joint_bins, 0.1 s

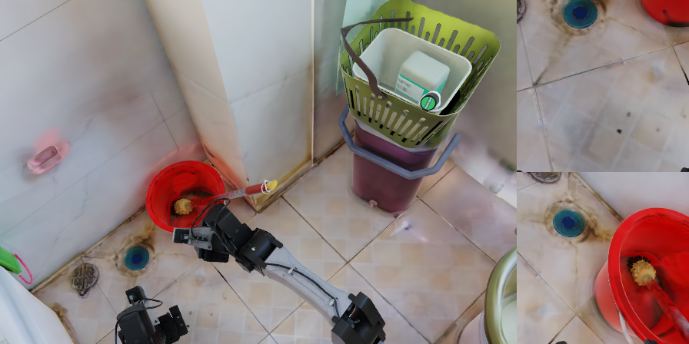R joints 33 115 112 -36 -11 -36, 456 111 253, 52 58 -63, 85 -40 34, 47. L joints 5 65 66 -54 0 -1, 298 261 234, 59 7 -80, 11 -99 -1, 92. Camera -1 -17 1306, 49 -5 -87, -29 -95 -10

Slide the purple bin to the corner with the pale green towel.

128 128 127 128 128 128 132 128 128 128 128 128 128 255
